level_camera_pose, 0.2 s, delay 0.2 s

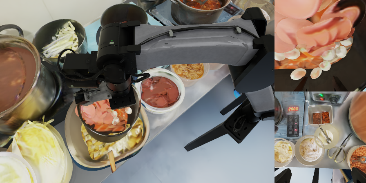R 615 277 721, -31 89 34, 76 1 66, 92. L -50 459 217, -6 98 17, -26 -18 95, 37. Camera 591, 0 89 45, 100 0 0
R654569430469589534576501566092 L488615304494598517474482595037

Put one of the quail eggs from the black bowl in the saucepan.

R654569430469589534575501566092 L487617305493598517471482594038
